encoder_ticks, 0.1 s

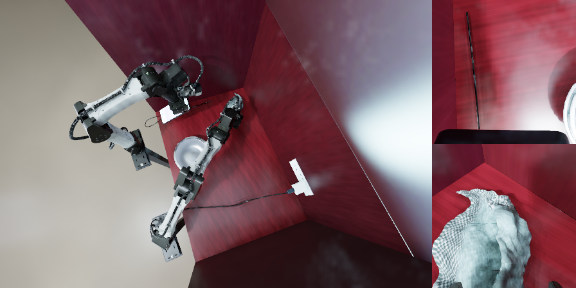R joints 38 155 132 -13 -2 -1, 550 210 49, 62 52 -59, 65 -76 0, 57. L joints 12 87 88 -74 5 16, 315 280 217, 29 -2 -96, -10 -100 -1, 76. Camera 309 -113 1025, 8 20 -98, 92 -38 0
2484,3814,3548,1903,2029,2037,57,2179,3041,3045,1204,2102,2233,76

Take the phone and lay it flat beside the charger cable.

2481,3630,3392,1874,2045,2096,59,2179,3041,3045,1204,2102,2233,35
